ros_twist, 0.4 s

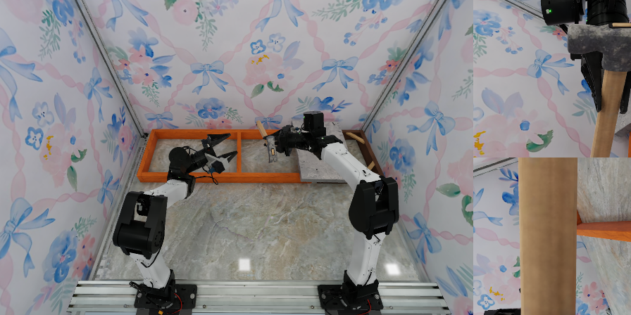R 485 -44 240, 28 90 -33, -38 -21 -90, 24. L 420 92 290, 39 -90 19, -30 -32 -90, 70. Camera -108 68 889, 62 1 -79, 1 -100 0

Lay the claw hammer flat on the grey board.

right_twist: {linear: {x: 0.070, y: -0.184, z: -0.064}, angular: {x: -0.91, y: -0.43, z: -0.27}}
right_gripper: {position: 0.000}
left_twist: {linear: {x: -0.007, y: 0.016, z: 0.007}, angular: {x: 0.00, y: -0.01, z: 0.00}}
left_gripper: {position: 0.070}
